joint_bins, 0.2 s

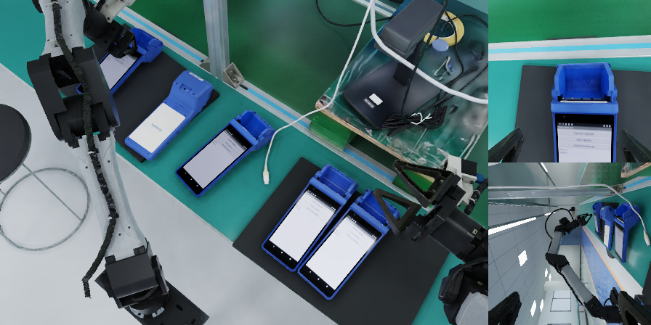R joints 11 102 48 54 -74 91, 351 2 230, 9 100 0, -1 0 -100, 93. L joints 56 145 136 -57 21 53, 374 679 95, 51 11 -85, 1 -99 -12, 92. Camera -9 7 811, 37 29 -88, 62 -79 0

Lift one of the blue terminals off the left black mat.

128 128 128 128 128 128 255 128 128 127 128 129 128 255
